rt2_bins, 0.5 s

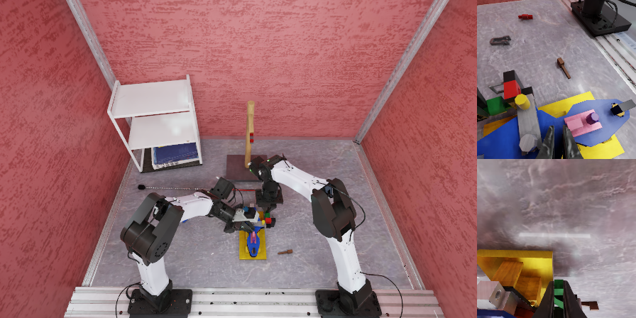R 315 -59 49, -18 2 -98, 2 -100 -3, 9. L 224 6 79, -27 -81 -53, -95 30 1, 9. Camera -116 57 901, 63 0 -77, 1 -100 1

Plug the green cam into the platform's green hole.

0 122 127 128 126 129 128 255 128 128 128 128 128 128 232
